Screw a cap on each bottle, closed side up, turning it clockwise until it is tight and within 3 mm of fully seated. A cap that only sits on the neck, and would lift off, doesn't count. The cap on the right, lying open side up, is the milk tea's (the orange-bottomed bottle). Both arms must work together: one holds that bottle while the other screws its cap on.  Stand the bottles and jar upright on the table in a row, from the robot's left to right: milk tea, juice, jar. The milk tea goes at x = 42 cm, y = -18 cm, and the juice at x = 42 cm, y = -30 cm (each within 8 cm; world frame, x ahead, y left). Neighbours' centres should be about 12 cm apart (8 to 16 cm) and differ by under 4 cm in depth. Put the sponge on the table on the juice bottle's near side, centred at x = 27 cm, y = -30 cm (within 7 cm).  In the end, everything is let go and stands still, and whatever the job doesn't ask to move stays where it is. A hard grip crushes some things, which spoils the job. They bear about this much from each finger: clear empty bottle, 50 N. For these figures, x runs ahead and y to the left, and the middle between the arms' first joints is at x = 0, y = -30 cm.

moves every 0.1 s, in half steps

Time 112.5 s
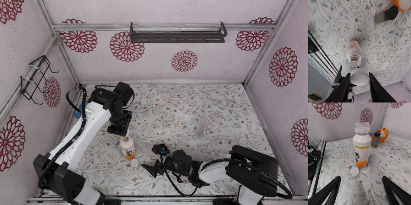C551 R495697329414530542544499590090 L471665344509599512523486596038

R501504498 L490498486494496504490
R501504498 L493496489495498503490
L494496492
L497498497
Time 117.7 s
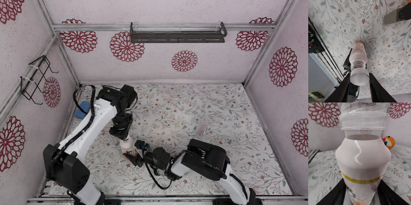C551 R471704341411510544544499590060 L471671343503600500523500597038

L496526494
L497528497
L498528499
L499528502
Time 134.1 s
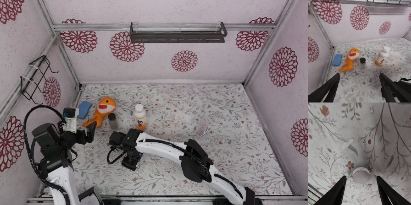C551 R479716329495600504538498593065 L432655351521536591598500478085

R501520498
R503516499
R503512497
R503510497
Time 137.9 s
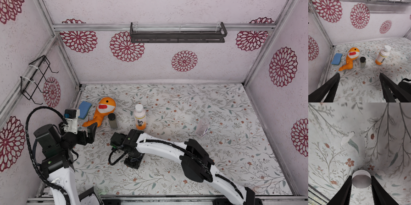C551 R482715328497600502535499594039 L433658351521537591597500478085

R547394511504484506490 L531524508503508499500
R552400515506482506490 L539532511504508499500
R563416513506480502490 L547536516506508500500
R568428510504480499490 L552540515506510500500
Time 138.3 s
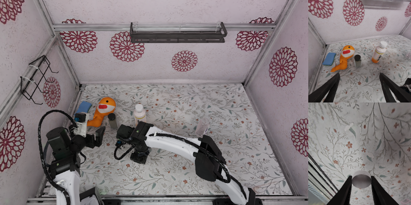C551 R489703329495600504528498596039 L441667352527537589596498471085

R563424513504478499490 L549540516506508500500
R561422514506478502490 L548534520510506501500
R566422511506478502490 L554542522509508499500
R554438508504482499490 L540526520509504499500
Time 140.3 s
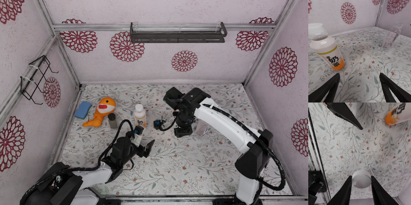C551 R531673348492599508488491599039 L496693353554535576581500442085

R565472526502476501490 L592476509511506491500
R556472521504480501490 L575474510509504491500
R554470520506478502490 L572472511509504491500
R554470520505476504490 L577476511509504491500
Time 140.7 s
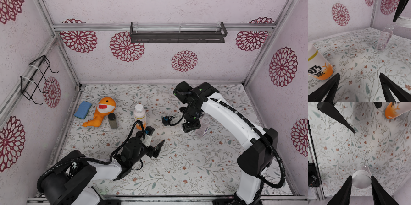C551 R540672353492599508481490598039 L508693353558534574578501438085

R563470527505474504490 L592484508507508492500
R554472522503480503490 L577486504507506492500
R552472522506478502490 L574488506507506492500
R551472523505474504490 L578492507507506492500
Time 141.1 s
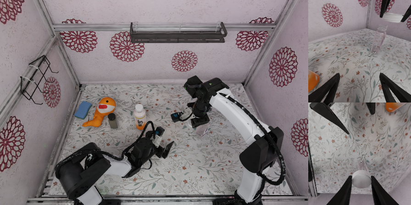C551 R549671359492599509474489596039 L520694353562532571575501434085

R558474530505474504490 L593500506507510492500
R549476525505478504490 L575496504507508492500
R545480523504478501490 L570496504505508491500
R540486520502478501490 L566496505505506491500
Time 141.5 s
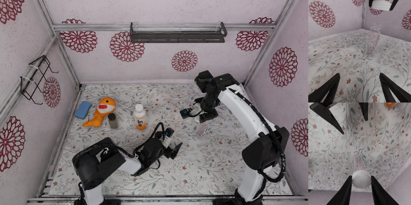C551 R557669364490599511466486593039 L530697354566531568571501430085

R537488521502478501490 L570500504504508493500
R537494521500482500490 L563504500504508493500
R530496516498484499490 L553502499504506495500
R523494512497486501490 L544500500504504495500
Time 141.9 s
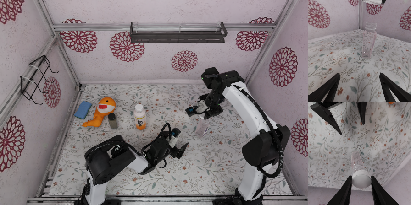C551 R562668369489599512461485591039 L538699354569530566569501428085

R521494507497488501490 L540498499504504495500
R518494504497490501490 L534498499504504495500
R516494501497490501490 L532500500504504495500
R516494503497492501490 L532500500504504495500
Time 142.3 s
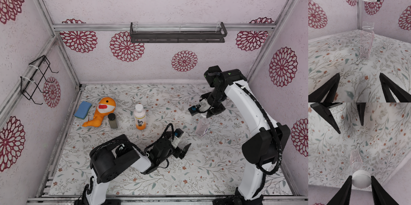C551 R565668370489599512457485589039 L541700354570529565568501427085

R516494503497492501490 L534500499504504495500
R514496503497494501490 L532498498503504497500
R511496499497494501490 L527496496
R508496496 L520494496
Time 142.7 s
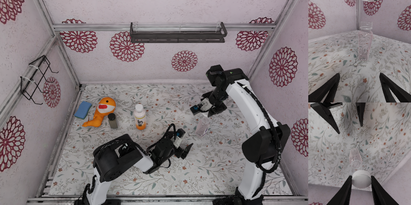C551 R566668371489599512456484588039 L544701355571528565568501426085

R506496496 L516498497
R506496496 L516498497
R506496496 L516498497
R504496495 L516498497
R504496495 L516498497
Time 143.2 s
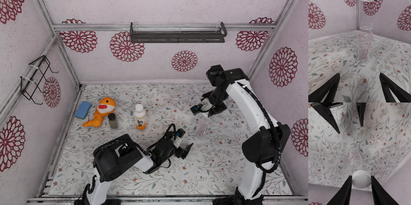C551 R566668371489599512455484588039 L544701355571528565567501426085

R504496495 L516498497
R504496495 L511498497
R504496495 L507498498
R503496497
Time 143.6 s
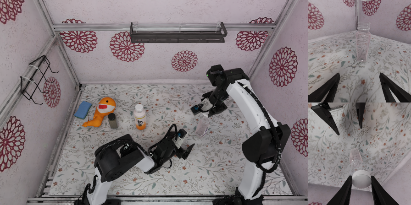C551 R566668371488599511455485588039 L545701354571528564567501425085

R503498497
hold
hold
hold
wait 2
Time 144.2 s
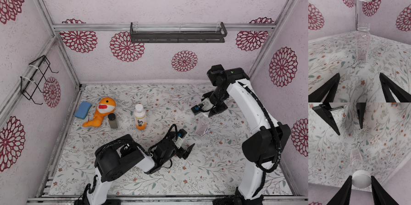C551 R567668371488599511455485588039 L546700354571527564567501426085

hold
hold
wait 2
L518504515504502495500
L539508528507502492500
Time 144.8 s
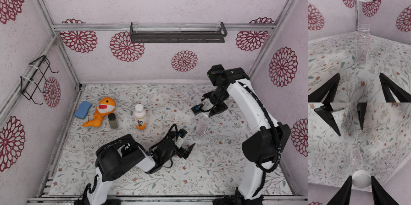C551 R567668371488599510454485588039 L547701355572526565567500426085

L559512543511504487500
L567510546511506485500
L553502537511506487500
L547498535511506487500
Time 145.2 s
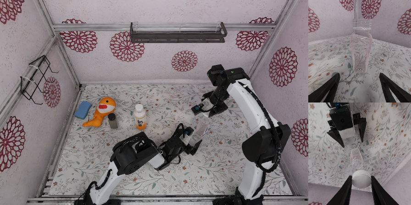C551 R567668371488599510454485588039 L558704362574519565566500425085

L541496535510506489500
L540500537509506491500
L532504532508504494500
L523504527506504496500
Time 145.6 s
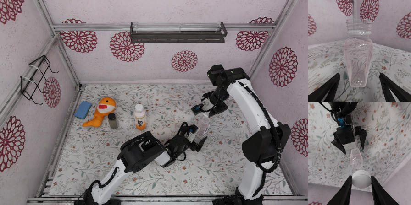C551 R567668371488599510454485588039 L565704366576511565565499424085

L518504523506504496500
L512504521505504497500
L508506520
L506506519
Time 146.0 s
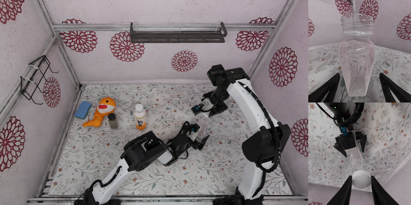C551 R567668371488599510454485588039 L568705369576508564564499423085

L509504518503502499500
L509508518
L504512514
L499512510
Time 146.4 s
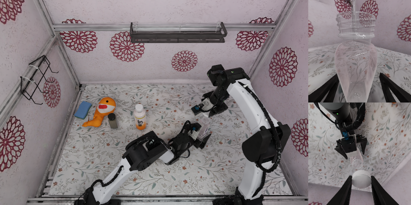C551 R567668371488599510454485588039 L570704370576506564564499423085

L495508509
L495508509
L495508509
L495508509
L495508509
L495508509
L496508507
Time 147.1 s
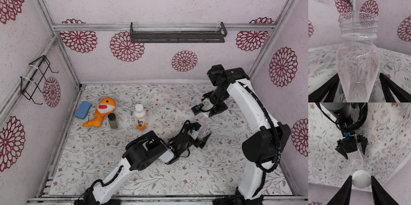C551 R567668371488599510454485588039 L570704371577506564564499423085

L497510503
L497510503
L497510503
L497510503
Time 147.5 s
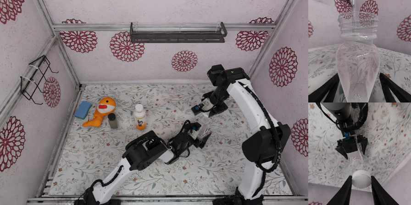C551 R567668371488599510454485588039 L570704371577506564564499423085

L497510503
L497508503
L497506501
L497506501
L497506501
L497506501
L497506501
L497506501
L497506501
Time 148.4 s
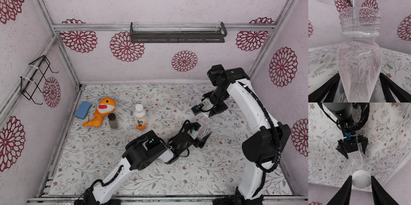C551 R567668371488599510454485588039 L570705371577506564564500423085

L497506501
hold
hold
hold
hold
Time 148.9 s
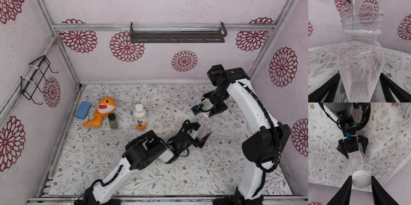C551 R567668371488599510454485588039 L570705371577507563564500423085

L501502498500500500460
L501502498500500500460
L501502498500500500477
L500502500500500500495
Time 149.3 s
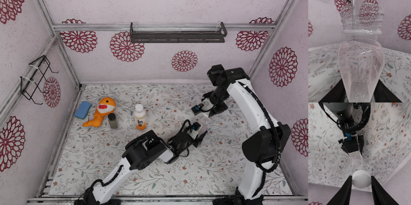C551 R567668371488599510454485588039 L570705371577507563564500423048

hold
hold
L501502498500500500506
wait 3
R507524498492502497490
R512546496485504495490
R512548496483504494490
R509548497483502494490
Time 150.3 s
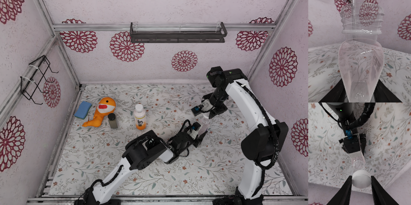C551 R568672371489599505455490589039 L570705371577507563564500423048

R505540497487500496490
R504532493489500496490
R505530491491500497490
R503528492491500497490
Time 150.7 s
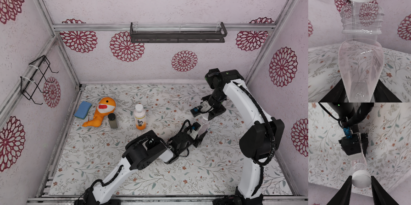C551 R568675371490600501455495589039 L570705371577507563564500423048

R502530494491500497490
R502530494491500497490
R502532494489500496490
R502534494491500495490
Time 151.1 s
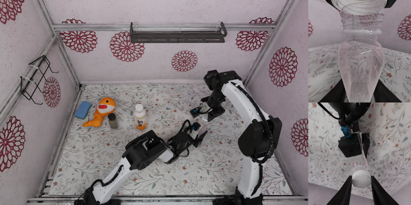C551 R568678371491600498455498589039 L570705371577507564564500423048

R502534494493500496490
R502532494
R504532495
R504536495
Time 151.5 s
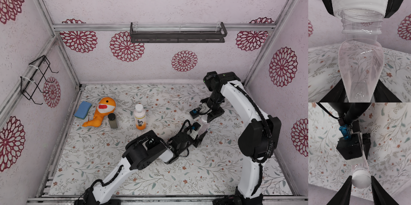C551 R568680371490600498455498589039 L570705371577507564564500423048

R504540495
R504538495495486496490
R504538495493472496490
R504538495492460493490
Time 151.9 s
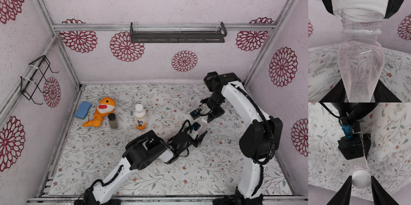C551 R568680371490599499451496587039 L570705371577507564564500423048

R504538495492452493490
R506538496492478493490
R506538496489506494490
R506540496489530494490
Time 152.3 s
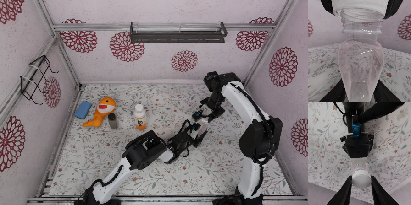C551 R568680371490599499444495582039 L570705371577507564564500423048

R504540495489544494490
R504540495489554494490
R504540495489560494490
R504538495489564496490
